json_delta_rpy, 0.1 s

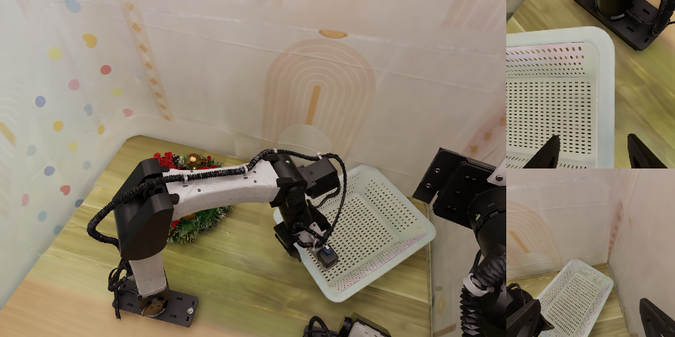R 159 -271 490, 86 -21 -46, -24 -97 -1, 94. L 166 -107 143, -22 -41 -89, -68 72 -16, 61. Camera -121 -42 801, 59 14 -80, 23 -97 0

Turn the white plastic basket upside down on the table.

{}
